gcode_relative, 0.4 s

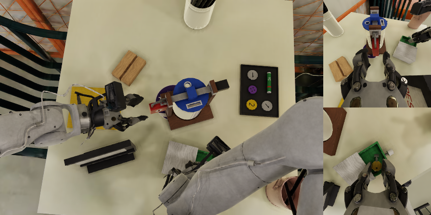R 237 -145 53, 32 -29 -90, -65 -76 1, 28. L 389 49 136, 29 -89 -35, -95 -32 1, 38. Camera 215 -20 915, 23 2 -97, 7 -100 0

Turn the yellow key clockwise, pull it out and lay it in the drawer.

T1 G91 G1 X0.7 Y-0.9 Z-0.1 A0.1 B-0.4 C0.0 S43.5
T2 G91 G1 X0.0 Y0.0 Z0.0 A0.0 B0.0 C0.0 S38.6
